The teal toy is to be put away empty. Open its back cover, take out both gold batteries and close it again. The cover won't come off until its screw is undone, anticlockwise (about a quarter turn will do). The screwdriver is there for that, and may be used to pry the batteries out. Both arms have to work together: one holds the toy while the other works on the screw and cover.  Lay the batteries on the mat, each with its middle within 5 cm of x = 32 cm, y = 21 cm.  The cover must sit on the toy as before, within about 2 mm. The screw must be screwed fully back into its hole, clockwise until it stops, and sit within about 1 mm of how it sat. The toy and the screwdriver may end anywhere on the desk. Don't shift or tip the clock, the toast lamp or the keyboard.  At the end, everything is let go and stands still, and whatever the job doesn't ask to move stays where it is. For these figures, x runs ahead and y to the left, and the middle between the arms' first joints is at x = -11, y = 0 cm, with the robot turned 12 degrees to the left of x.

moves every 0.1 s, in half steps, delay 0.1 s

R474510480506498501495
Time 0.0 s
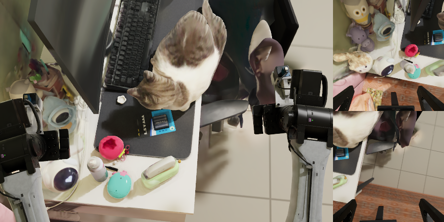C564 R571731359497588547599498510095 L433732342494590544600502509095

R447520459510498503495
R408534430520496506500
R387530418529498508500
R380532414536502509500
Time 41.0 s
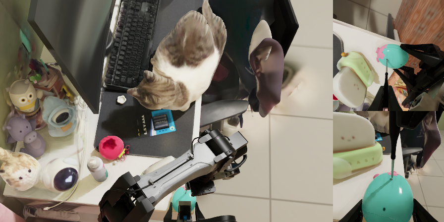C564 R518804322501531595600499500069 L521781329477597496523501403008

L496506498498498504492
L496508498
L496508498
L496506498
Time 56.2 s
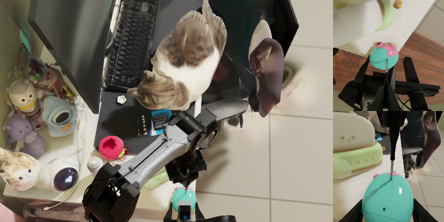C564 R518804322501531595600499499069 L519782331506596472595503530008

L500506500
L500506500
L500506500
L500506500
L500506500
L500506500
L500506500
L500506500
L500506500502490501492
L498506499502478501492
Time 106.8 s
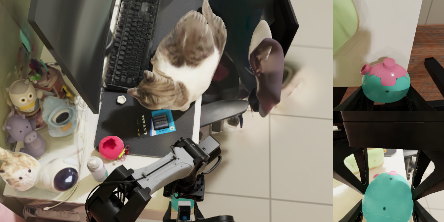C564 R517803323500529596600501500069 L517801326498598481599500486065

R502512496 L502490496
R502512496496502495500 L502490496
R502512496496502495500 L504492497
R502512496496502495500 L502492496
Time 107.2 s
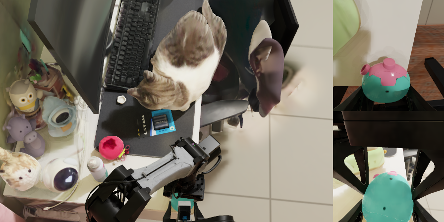C564 R517803323500528596600501500069 L517800326497598481599500486065

R503514495494502495500 L504492497
R503514495493502496500 L502494496
R503514495493502496500 L502494496
R503514495493502496500 L502494496
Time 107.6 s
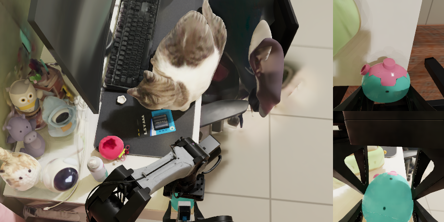C564 R517803323500527596600501500069 L517800326497598481599500486065

R503514495493502496500 L502494496
R503514495493502496500 L502494496
R503514495493502496500 L501494498
R503514495493502496500 L501494498
R503514495493502496500 L501496498
R503516495491502495500 L501496498
R503516495491502495500
R503518495491502495500
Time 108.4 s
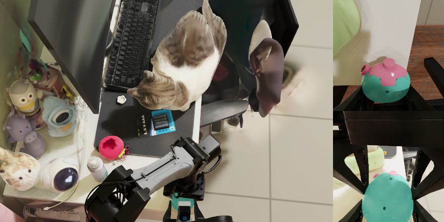C564 R517803323500526597600501500069 L517800326498598481599500486065

R503518495491502495500
R503518495491502495500
R503520495491502495500 L499502497
R503522495491502495500 L499504497
R503522495490502497500 L499508497
R503522495490502497500 L500510496
R503522495490502497500 L500512496
R503522495491502495500 L499512497
R503522495491502495500 L499512497
R503522495491502495500 L499512497
R503522495488502496500 L499512497
R504522493488502496500 L497512496
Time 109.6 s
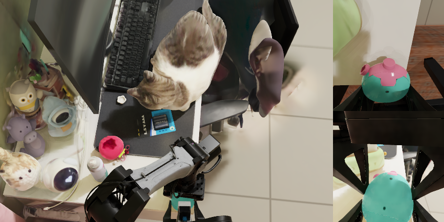C564 R517803324499525597600500500069 L518800326498598481599500486065

R504522493488502496500 L497512496
R503520495488502496500 L499512497
R504520493488502496500 L499512497
R504520493490502497500 L499510497
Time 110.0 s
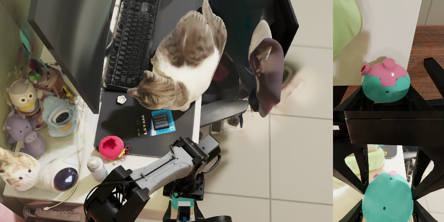C564 R517803324499526597600500501069 L517800326498598481599499487065

R503520495490504497500 L499510497
R503518495490504497500 L499508497
R503516495490504497500 L498506499
R501516494491502500500 L498504499
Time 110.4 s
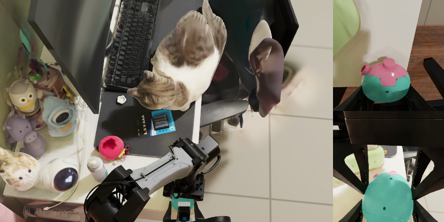C564 R517803323499526597600499501069 L518800326499598481599499487065

R501516494491502500500 L498504499
R502516496491504500500 L498504499
R500516496491504500500 L498504499
R501516494491502500500 L498504499
R501516494491502500500 L498504499
R502516496491504500500 L498504499
R502516496491504500500 L498504499
R501516494491502500500 L498504499
R501516494491502500500 L498504499
R501516494491502500500 L498502499499500502508
R500516496491504500500
R502516496491504500500
R503516495491504500500 L500502500
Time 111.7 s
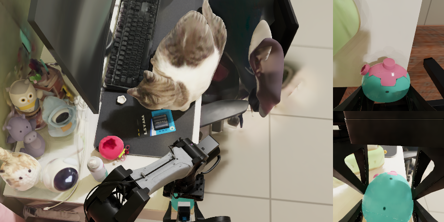C564 R517803323499526596600499501069 L517801326499598481599499487065

R501516494491502500500 L500500500
R501516494491502500500
R502516496491504500500
R502516496491504500500 L500500500
R500514496491502500500
R501514494492502498500
R501514494492502498500
R502512496492502498500 L499496502
R502512496492502498500
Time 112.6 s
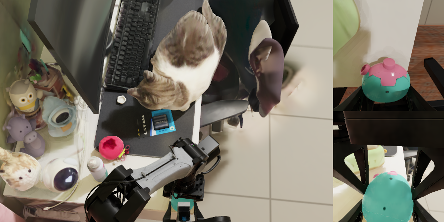C564 R517804323499527596600500501069 L517801326498598481599499487065

R502512496492502498500 L500496500
R502512496492502498500
R502512496492502498500
R502512496492502498500
R503512495492502498500
R503512495492502498500
R502512496492502498500
R502512496492502498500
R502512496492502498500 L501496503502500501514
R503512495492502498500 L500496504503500504500
R503512495492502498500 L500504504504500502496
R502512496492502498500 L496518503503502504491
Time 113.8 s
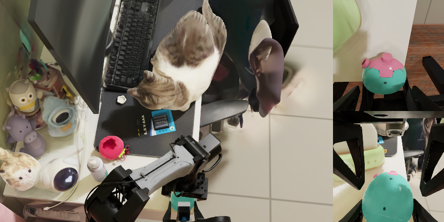C564 R517804323499527596600500501069 L518798326498598480599499487076

R502512496492502498500 L495524504
R502512496492502498500 L498524508
R502512496492502498500 L498524508
R502512496492502498500 L498522508
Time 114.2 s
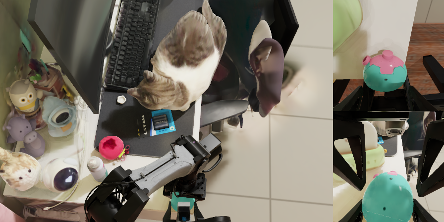C564 R517804323499527596600500501069 L518797325498598479599500487069

R503512495492502498500 L497520505
R503512495492502498500 L498516504
R502512496492502498500 L496512503
R502512496492502498500 L496510500
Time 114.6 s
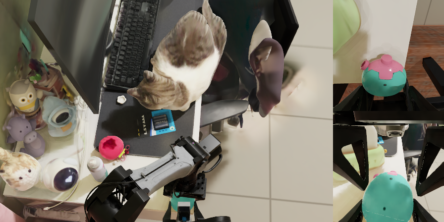C564 R517804323499527596600500501069 L518799326498598481599499487069

R502512496492502498500 L496508498
R502512496492502498500 L496504498
R502512496492502498500
R502512496492502498500
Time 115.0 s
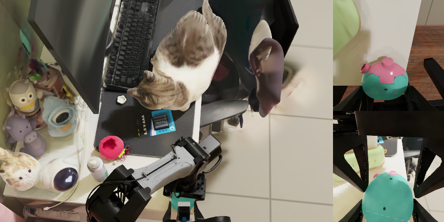C564 R517804323499527596600500501069 L518800326497598481599500487069

R503512495492502498500
R503512495492502498500 L498500499
R502512496492502498500 L498502499
R504512497492502498500
R502512496492502498500
R503512495492502498500
R503512495492502498500
R502512496492502498500
R502512496492502498500
R502512496492502498500
R502512496492502498500
R503512495492502498500
R503512495492502498500
R502512496492502498500
R502512496492502498500
R502512496492502498500
R503512495492502498500
R503512495492502498500
R502512496492502498500 L500500500500500500495
R502512496492502498500 L500500500500500500495
R502512496492502498500 L500500500500500500493
R502512496492502498500 L503500499500500500493
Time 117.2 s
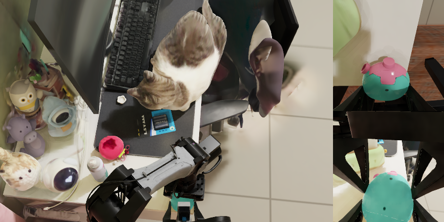C564 R517804323499527596600500501069 L517800326497598481599501486064

R502512496492502498500 L503500499500500500493
R503512495492502498500 L502498501500498500495
R503512495492502498500 L502498501501498498495
R502512496492502498500 L502498501501500498506
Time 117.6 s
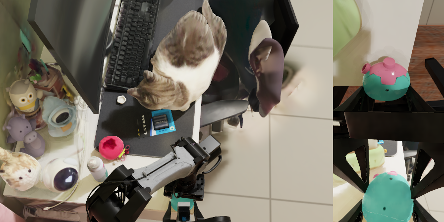C564 R517804323499527596600500501069 L517800326497598481599501486063

R502512496492502498500
R502512496492502498500
R503512495492502498500
R503512495492502498500
R502512496492502498500
R502512496492502498500
R502512496492502498500
R502512496492502498500
R502512496492502498500
R502512496492502498500
R503512495492502498500
R503512495492502498500
R502512496492502498500
R504512497492502498500
R502512496492502498500 L502496501
R503512495492502498500 L502496501
R503512495492502498500 L502494501
R502512496492502498500 L502492501
R502512496492502498500 L502492501
R502512496492502498500 L502490501
R502512496492502498500 L502490501
R502512496492502498500 L502490501
R503512495492502498500 L502490501
R503512495492502498500 L502490501
R502512496492502498500 L502490501
R502512496492502498500 L502490501
R502512496492502498500 L502490501
R503512495492502498500 L502490501
R502512496492502498500 L502492501
R502512496492502498500 L502492501
R502512496492502498500 L502492501
R503512495492502498500 L502492501
R502512496492502498500 L500498500500498500506
R502512496492502498500 L496506495
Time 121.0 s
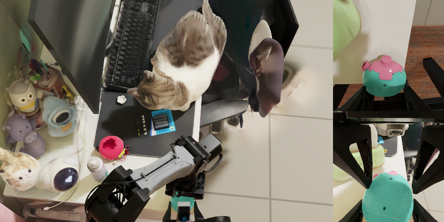C564 R517804323499527596600500501069 L518798327498598482599499486058

R502512496492502498500 L494510495496498503506
R503512495492502498500 L500500500500500500500
R502512496492502498500 L500500500500500500506
R502512496492502498500
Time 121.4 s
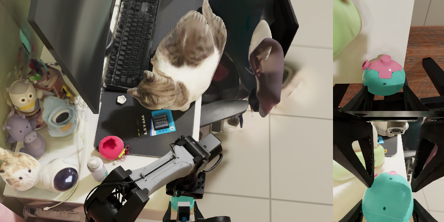C564 R517804323499527596600500501069 L518798327498598482599499486054

R502512496492502498500 L500500500500500500506
R503512495492502498500
R503512495492502498500 L500500500500500500506
R502512496492502498500
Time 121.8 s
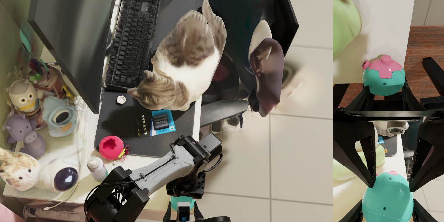C564 R517804323499527596600500501069 L518798327498598482599499486049

R504512497492504498500 L500500500500500500506
R502512496492502498500
R503512495492502498500 L500500500500500500506
R503512495492502498500
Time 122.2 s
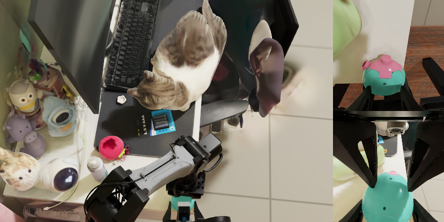C564 R517804323499527596600500501069 L518798327498598482599499486044

R502512496492502498500 L500500500500500500506
R502512496492502498500
R502512496492502498500 L502500501500500500506
R503512495492502498500
